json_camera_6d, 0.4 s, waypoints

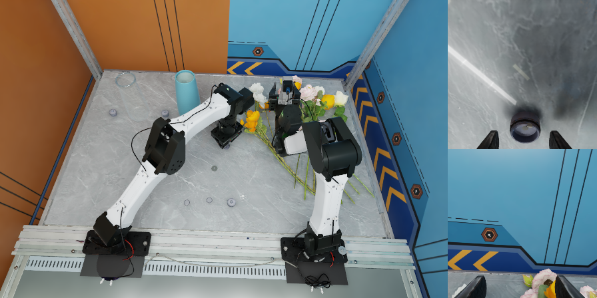R 217 -229 909, 10 -92 37, 99 5 -14, 59. L 8 -24 954, -4 52 85, 72 -58 39, 43. Camera 837, 2 -51 -86
{"right": {"position": [0.217, -0.229, 0.909], "rotation": [-0.111, -0.378, -0.919, 0.989, 0.046, -0.139], "gripper": 0.059}, "left": {"position": [0.008, -0.024, 0.954], "rotation": [-0.698, -0.623, 0.353, 0.716, -0.582, 0.387], "gripper": 0.043}}

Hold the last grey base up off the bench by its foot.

{"right": {"position": [0.217, -0.229, 0.909], "rotation": [-0.110, -0.379, -0.919, 0.989, 0.046, -0.138], "gripper": 0.060}, "left": {"position": [0.010, -0.021, 0.960], "rotation": [-0.691, -0.625, 0.363, 0.722, -0.586, 0.368], "gripper": 0.044}}
